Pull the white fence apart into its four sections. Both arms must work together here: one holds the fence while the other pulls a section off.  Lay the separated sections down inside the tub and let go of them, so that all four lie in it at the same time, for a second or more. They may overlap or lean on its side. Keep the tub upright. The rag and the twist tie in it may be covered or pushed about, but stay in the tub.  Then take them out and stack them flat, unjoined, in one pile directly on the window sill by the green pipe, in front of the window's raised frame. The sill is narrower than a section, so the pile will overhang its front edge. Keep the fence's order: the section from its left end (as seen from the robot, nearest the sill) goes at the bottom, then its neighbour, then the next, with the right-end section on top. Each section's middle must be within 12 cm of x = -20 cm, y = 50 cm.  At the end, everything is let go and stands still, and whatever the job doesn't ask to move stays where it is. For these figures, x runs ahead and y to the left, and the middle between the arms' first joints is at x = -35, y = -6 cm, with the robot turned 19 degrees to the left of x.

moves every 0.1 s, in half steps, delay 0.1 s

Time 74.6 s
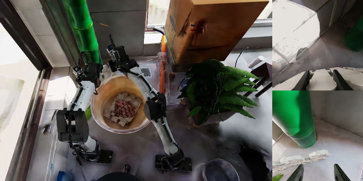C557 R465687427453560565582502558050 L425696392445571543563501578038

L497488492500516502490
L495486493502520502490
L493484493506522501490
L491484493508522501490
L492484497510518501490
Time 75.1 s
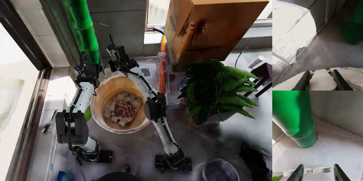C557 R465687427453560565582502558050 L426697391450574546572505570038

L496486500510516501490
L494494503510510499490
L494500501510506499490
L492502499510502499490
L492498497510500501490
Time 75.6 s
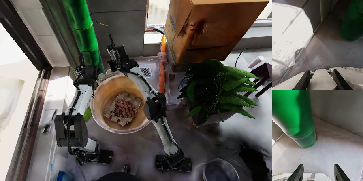C557 R465687427453560565582502558050 L427699391455574550578505563038

L490498497510498501490
L489504495510498501490
L489508493508498499490
L491506491506498499490
L489498491506498499490
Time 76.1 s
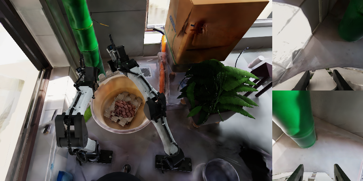C557 R465687427453560565582502558050 L427700392456573552578503562038

L491496491506498501490
L489498489
L489496489
L489496489
L488496487
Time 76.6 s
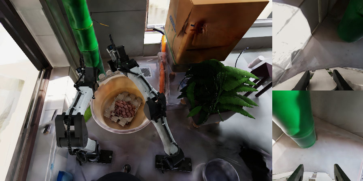C557 R465687427453560565582502558050 L427701392456572553578502562038

L490496487
L488496487
L488496487
L490496487
L488496487
L488496487
L488496487
L488496487
L488496487
L491496489
L493496495
L496496498
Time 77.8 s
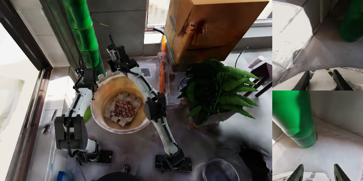C557 R465687427453560565582502558050 L426701391455572553578502563038

L498496500
L498496500
L498496500
L498496500
L498496500
L498496500
R519496486 L498496500
R537494472 L498496500
R537504472 L498496500
R524482485506500503500
R506476499513498507500
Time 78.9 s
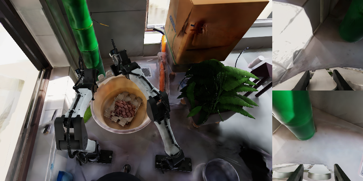C557 R469693424455565562582503557050 L426701391455572554578502563038

R498494496511498505500
R499504492506498503500
R499502492506498503500
R499490492506498503500
R501484492506498503500
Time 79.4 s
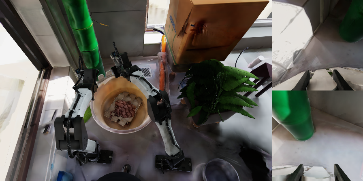C557 R469698424454563563582502557050 L426700391455572554578502563038

R501480492506498503500
R501484490506498503500
R503488490504498504500
R503482490
R501476490
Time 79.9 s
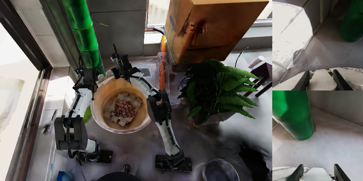C557 R469701425454562563582502557050 L426700391455572554578502563038

R501474488
R501476488
R502478486
R502476486
R502476486
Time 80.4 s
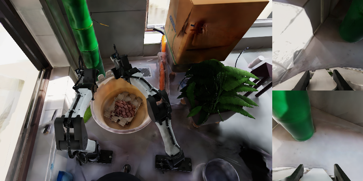C557 R469701425453561564582502557050 L426700391455571554578502563038

R502476486
R502474486
R502474486
R502474486
R502474486
R502474486
R502474486
R501476490
R499484492
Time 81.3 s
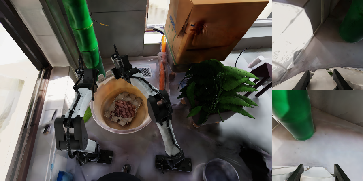C557 R469700424453561564582502557050 L426700391455571554578502563038

R498498496
R498508496
R498510496
R498510496
R498510496
R498510496
R498510496
R498510496
R498510496
R498510496
R500510498
R500510498
R500508498
R500508498
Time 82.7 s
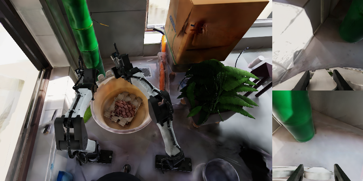C557 R469697424452559565582502558050 L426700391455571554578502563038

R500506500
R500506500
R498514498
R498524498
R498520498
R498510502
R496498504
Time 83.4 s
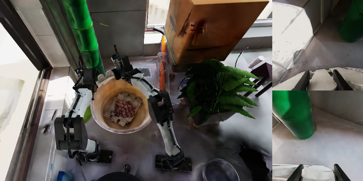C557 R470701423453561564582503558050 L426700391455571554578502563038

R496498504
R498498504502500500475
R498500504502502500475
R498500504502502500486
R500500504502502500488
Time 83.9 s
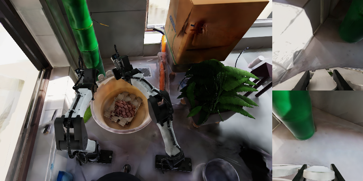C557 R470700423452560564581503558038 L426700391455571554578502563038

R500500504502502500488
R500500504502502500488
R512498513 L498500498
R522494520 L496498496
R533490528 L493498495
R542488537 L491500493
R556484546 L489502489
R566482553 L486506487
R566480551 L484514484492496503490
R555484542496504496490 L486524483486496504490
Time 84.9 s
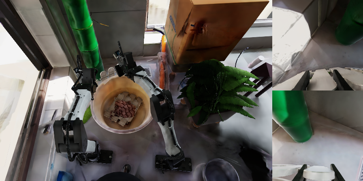C557 R475694428451557566581502559038 L425697391456569558578497563038

R525504523493500495490 L498524486486500502490
R501522506489496495490 L503526490486502502490
R494536501485496494490 L505526491486502502490
R494538501485498494490 L505524493488502501490
R496530502487498495490 L505526493488502501490
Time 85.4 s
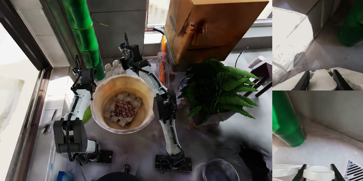C557 R481686432452555568582501557038 L424697391455569557577498564038

R496526502489498495490 L506526495488502501490
R494526503489498495490 L507526495488502501490
R494526505489498495490 L508526497488502501490
R494534503489498495490 L508526497488502501490
R496540502487498495490 L510526497488502499490
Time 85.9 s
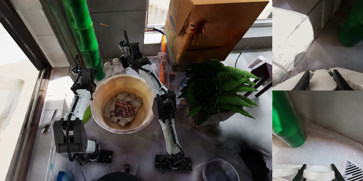C557 R481682432452555568582501557038 L424697391454568557577498564038

R496546502487498495490 L510526497488502499490
R494544505489498495490 L510526499488502499490
R494542505492498497490 L510526499488502499490
R494542505492498497490 L510526499488502499490
R494542505492498497490 L510526497488502499490
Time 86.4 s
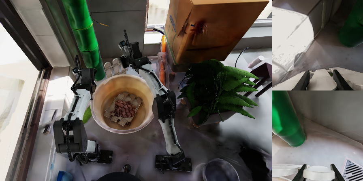C557 R481682432452557567582501557038 L424697391454568557576498564038

R494542505492498497490 L510526497486502500490
R494542505492498497490 L508522497488502501490
R495542507492500497490 L506516497490502501490
R494538505492500497490 L506512497492502501490
R496526504494500499490 L506514497492502501490
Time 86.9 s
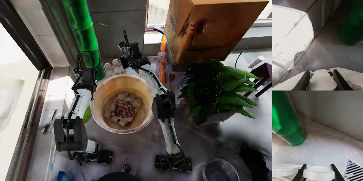C557 R481685432453558566582502557038 L424698391454570555577500564038

R498508502 L506512497492502501490
L506512497492502501490
L504514498492502501490
L504514498492502499490
L504512498492502499490
L506514497492502501490
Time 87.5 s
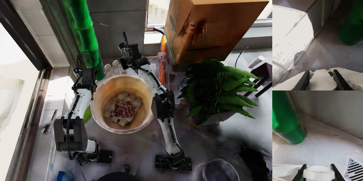C557 R481687433453559565582502557038 L424698391454570555577500564038

R500508500 L506514497492502501490
R500512498 L504514498492502499490
R500510498 L504514498492502499490
R500510500 L504514498492502499490
R500510500 L506514497492502499490
R500508500 L506514497492502499490
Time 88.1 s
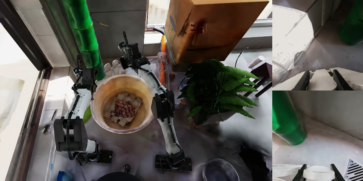C557 R481686433453559565582502557038 L424698391454570555577500564038

R500506500 L504512500494502501490
L504510500
L504510500
L504510500
R507472493500508502490 L504510500
R513444486501516506490 L504510500
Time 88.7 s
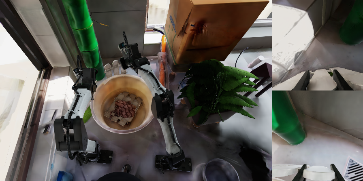C557 R481687433453559565582502557038 L424699391454570554577500564038

R515436486503518506490 L504510500
R520414480505524507490 L504508500
R525390473507530509490 L504506500
R530364466509534511490 L502504498
R529362469513528511490
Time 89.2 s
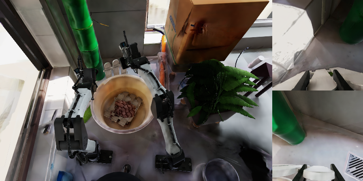C557 R482685431457562566586506550038 L425700391454571554577501564038

R536356460513530511490
R541366451511534511490
R546370444507538509490
R539390451507532507490
R541402439503534506490
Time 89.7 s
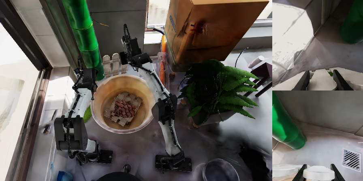C557 R485668426464558573592510537038 L425700391454571554577501564038

R550418422494540505490
R553428416493540505490
R551444404486542504490
R553464395480546502490
R549480416484540500490
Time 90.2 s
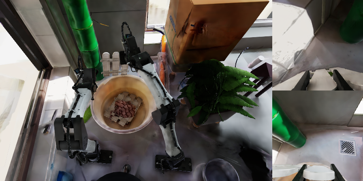C557 R488659414475562575597514521038 L425700390454571553577502564038

R549502418479540496490
R551512416475542495490
R550510426479538494490
R547512420477538495490
R549514416477540495490
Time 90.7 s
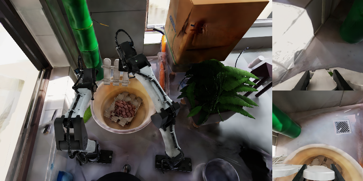C557 R491665401489575566599515501038 L425700390454571553577502564038

R548508424481536494490
R549514420481536494490
R551522416481536494490
R553526416481534492490
R551526416483534494490
